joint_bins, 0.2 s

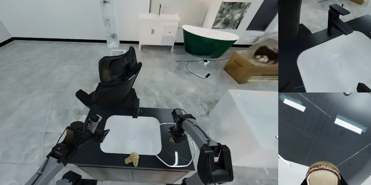R joints 7 92 67 -65 0 74, 273 -269 83, -1 1 -100, -92 -39 1, 34. L joints -17 46 38 -22 13 6, 273 194 209, 75 -45 -49, -51 -86 1, 91. Camera -72 -36 876, 70 2 -71, 4 -100 1

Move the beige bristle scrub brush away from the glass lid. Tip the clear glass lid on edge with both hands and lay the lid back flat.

128 128 129 127 128 129 0 128 128 129 127 128 128 254
